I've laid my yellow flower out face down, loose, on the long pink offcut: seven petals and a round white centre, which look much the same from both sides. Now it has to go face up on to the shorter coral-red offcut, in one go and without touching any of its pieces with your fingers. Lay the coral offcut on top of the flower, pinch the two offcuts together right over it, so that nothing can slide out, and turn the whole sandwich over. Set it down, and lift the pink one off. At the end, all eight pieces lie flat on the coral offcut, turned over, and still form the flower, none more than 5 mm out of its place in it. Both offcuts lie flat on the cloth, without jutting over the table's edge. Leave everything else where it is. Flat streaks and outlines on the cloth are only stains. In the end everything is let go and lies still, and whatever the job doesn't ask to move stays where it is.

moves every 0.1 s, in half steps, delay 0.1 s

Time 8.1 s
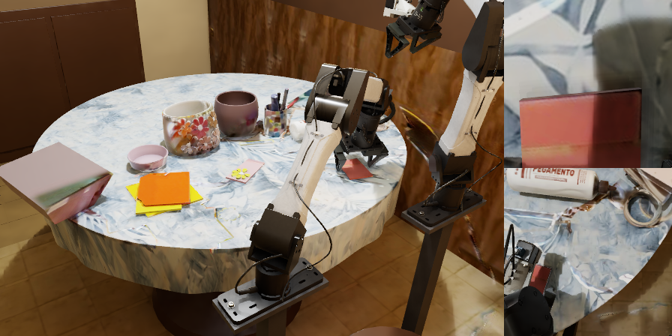C531 R594585534476589538585501552092 L568662514495597525598499520092

L493514493
L493514493
L494514491
L494514491
L493514493
L493514493
L493514493
L494514491
L493506493
L491498492
L493498493496500502467
L493498493496500502467
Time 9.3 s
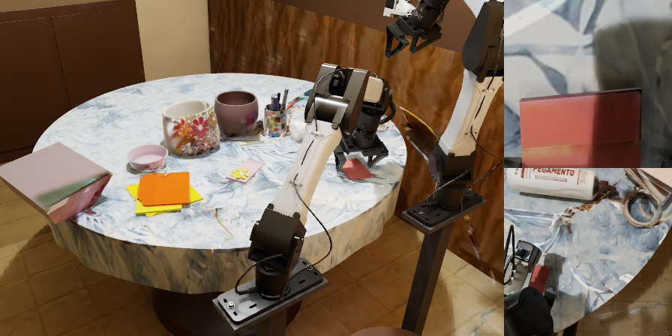C531 R594585534476589538585501552092 L568662514496597525598499520075

L493498496497500501485
L495498497
L493500496
L493498496
L492496497499500502505
L494492498
L492476497
L491462499
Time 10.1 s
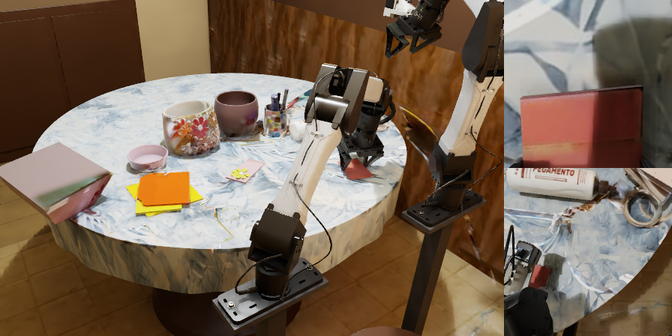C531 R594585534476589538585501552092 L568662513495597524598500520065

L486428500
L483396508
L463378519513510492500
L441364533519518486500
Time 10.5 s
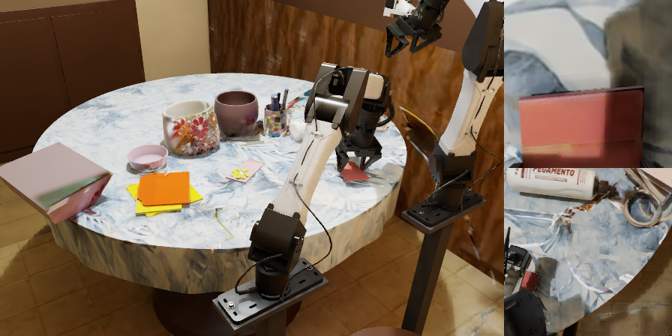C531 R594585534476589538585501552092 L563658507490598515598507519065

L418378529520524489500
L412404523518528491500
L416436510514532493500
L418454503511534495500
